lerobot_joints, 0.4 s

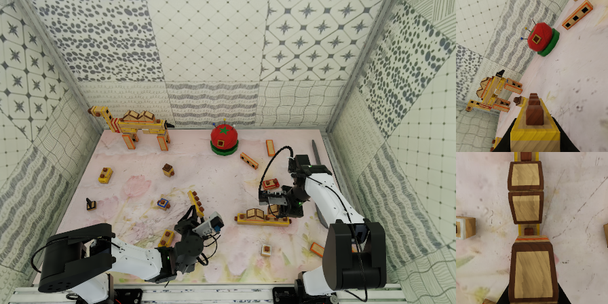R joints 2 84 61 -64 -15 -84, 256 -256 92, 2 26 -97, 100 -8 1, 30. L joints -72 96 28 49 -67 40, 249 42 116, 99 -7 -15, -16 -53 -83, 31. Camera -107 -68 869, 63 0 -77, -1 -100 0
{"right_j1.pos": 1.7, "right_j2.pos": 84.3, "right_j3.pos": 61.2, "right_j4.pos": -63.7, "right_j5.pos": -15.4, "right_j6.pos": -84.0, "right_grip.pos": 33, "left_j1.pos": -72.0, "left_j2.pos": 96.5, "left_j3.pos": 28.0, "left_j4.pos": 49.4, "left_j5.pos": -66.8, "left_j6.pos": 40.0, "left_grip.pos": 34}

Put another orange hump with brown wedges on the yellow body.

{"right_j1.pos": 2.0, "right_j2.pos": 84.3, "right_j3.pos": 60.5, "right_j4.pos": -63.1, "right_j5.pos": -15.5, "right_j6.pos": -83.7, "right_grip.pos": 0, "left_j1.pos": -72.0, "left_j2.pos": 96.5, "left_j3.pos": 28.0, "left_j4.pos": 49.4, "left_j5.pos": -66.8, "left_j6.pos": 40.0, "left_grip.pos": 0}
